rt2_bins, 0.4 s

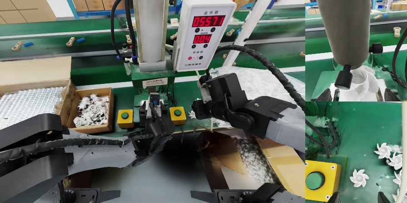R 321 -172 114, 61 12 -79, 20 -98 1, 46. L 332 16 113, 98 2 -18, 1 -100 -5, 63. Camera 47 11 545, 57 1 -82, 1 -100 -1

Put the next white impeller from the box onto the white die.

0 128 128 128 128 128 128 127 109 125 133 127 127 124 81
